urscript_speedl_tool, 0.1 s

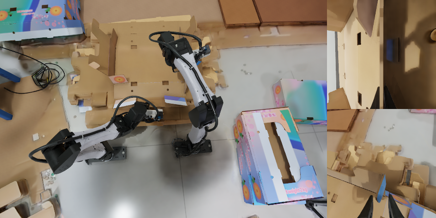R 158 712 507, 59 70 40, 34 24 -91, 20. L -54 901 378, 38 54 75, 2 80 -59, 3. Camera 1017, 3 93 36, 100 -3 0

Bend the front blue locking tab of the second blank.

speedl(in_tool([0.001, 0.012, -0.078, 0.26, 0.00, -0.21]), a=5) # right
rq_move(198) # right
speedl(in_tool([0.000, 0.000, 0.000, 0.00, 0.00, 0.00]), a=5) # left
rq_move(255) # left
